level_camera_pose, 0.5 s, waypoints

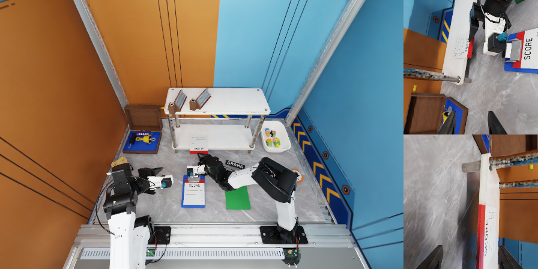R -3 792 502, -51 36 78, -4 -92 40, 60. L -169 660 346, 50 50 71, 15 76 -64, 35. Camera 863, 1 76 65, 100 -1 0
R499698375449536578496408540060 L458665336550550571515576436035

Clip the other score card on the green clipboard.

R498698377448533578498408538060 L458665337550549571516576437036
